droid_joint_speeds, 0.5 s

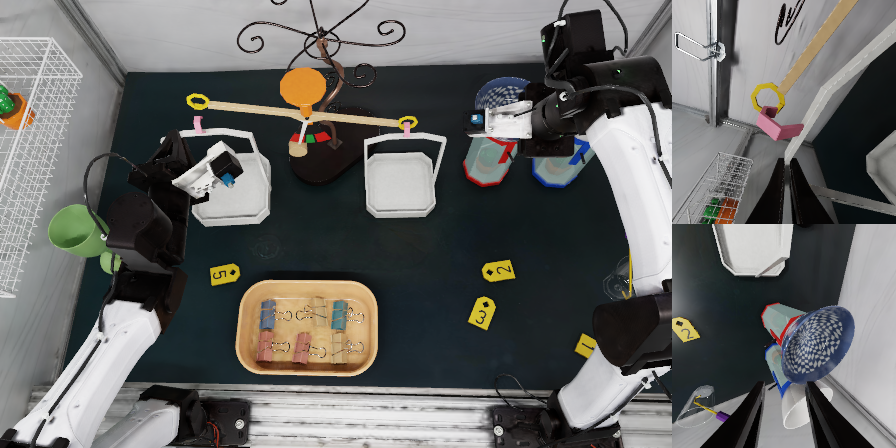R joints 8 108 116 -74 3 -82, 431 -252 243, 41 0 -91, 91 0 41, 40. L joints -7 66 36 28 -11 70, 396 291 290, 100 6 -2, 1 -34 -94, 4. Camera 9 0 876, 39 7 -92, 2 -100 -7

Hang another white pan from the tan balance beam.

[0.00, 0.00, 0.00, 0.00, 0.00, 0.00, 0.54, 0.01, 0.07, 0.03, 0.05, 0.00, -0.01, 1.00]
